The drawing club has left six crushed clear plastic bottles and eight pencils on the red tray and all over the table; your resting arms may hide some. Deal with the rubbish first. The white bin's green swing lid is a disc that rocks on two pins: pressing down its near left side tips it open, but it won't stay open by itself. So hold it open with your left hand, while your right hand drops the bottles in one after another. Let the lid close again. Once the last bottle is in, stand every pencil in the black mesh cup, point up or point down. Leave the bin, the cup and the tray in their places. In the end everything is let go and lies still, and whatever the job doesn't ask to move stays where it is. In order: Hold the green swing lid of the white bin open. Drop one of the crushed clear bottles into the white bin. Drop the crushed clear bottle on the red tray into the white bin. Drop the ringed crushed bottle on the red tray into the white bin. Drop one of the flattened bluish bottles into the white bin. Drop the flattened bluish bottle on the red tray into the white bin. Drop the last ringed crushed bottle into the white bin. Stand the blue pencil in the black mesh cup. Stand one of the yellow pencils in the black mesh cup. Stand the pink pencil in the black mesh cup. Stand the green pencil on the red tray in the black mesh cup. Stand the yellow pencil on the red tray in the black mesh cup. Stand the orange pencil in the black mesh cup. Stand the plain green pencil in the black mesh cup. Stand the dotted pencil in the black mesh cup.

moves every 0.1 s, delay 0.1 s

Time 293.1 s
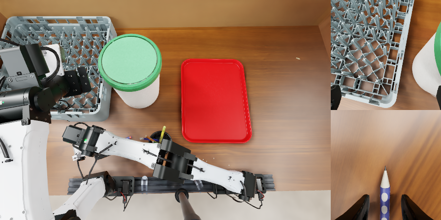C572 R434695272479598502465491593033 L427624316486578561597499523093

hold
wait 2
R500500500500500500481
R500500500500500500481
R500500500500500500476
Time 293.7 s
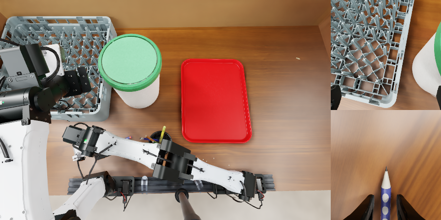C572 R434695272479598502465491593020 L427624316486578561597499523093

R500500500500500500485
R500500500500500500492
R500500500500500500492
R500500500500500500492
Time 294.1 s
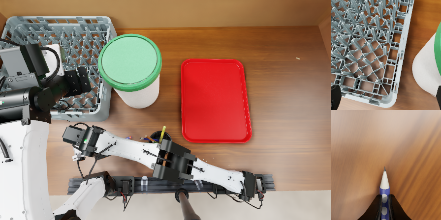C572 R434695272479598502465491593009 L427624316486578561597499523093

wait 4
R503479501501500502492
R507458501501501503492
R511433511504507509492
R512408522508513517492
R512387532512519527492
R518381538515522530492
